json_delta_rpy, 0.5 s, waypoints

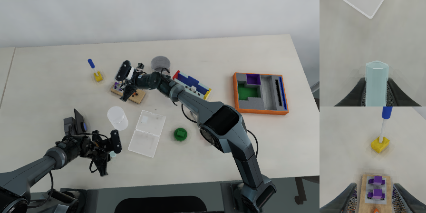R 442 133 114, 39 69 -61, 89 -44 7, 41. L 164 192 39, 4 -18 -98, -98 -21 0, 22. Camera 10 -5 860, 39 -1 -92, -5 -100 -1

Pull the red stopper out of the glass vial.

{"right": {"position": {"x": -53.8, "y": -17.3, "z": 82.2}, "rotation": {"roll": -6.6, "pitch": -34.2, "yaw": 5.1}, "grip": 0.42}, "left": {"position": {"x": 32.3, "y": 3.3, "z": 70.6}, "rotation": {"roll": -9.3, "pitch": 5.9, "yaw": 33.3}, "grip": 0.00}}
